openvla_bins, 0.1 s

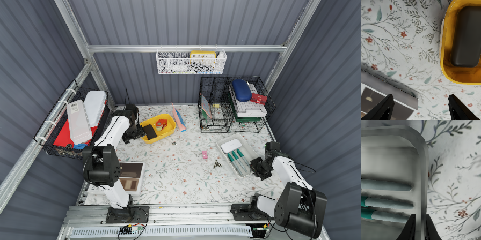R 397 285 855, -8 50 86, 39 81 -43, 11. L -259 109 895, -8 51 86, 85 -41 32, 73. Camera 895, 0 -63 -78

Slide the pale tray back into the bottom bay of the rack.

130 127 129 128 133 135 0 128 128 128 128 128 128 206
